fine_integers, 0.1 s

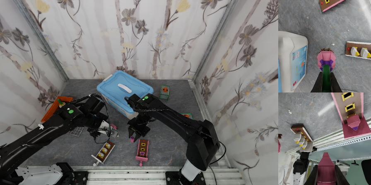R 163 -34 168, -39 37 -85, -62 -78 -5, 27. L 214 103 183, 19 -34 -92, -82 46 -34, 14. Camera -57 -60 803, 63 -1 -77, 0 -100 1
16302,-3362,16793,-26642,9039,7414,2747,21422,10308,18313,-15148,26804,-6207,1387

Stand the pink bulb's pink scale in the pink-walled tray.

15084,-6070,16961,-27574,7928,6463,2386,22912,12890,18148,-16208,26342,-5485,0
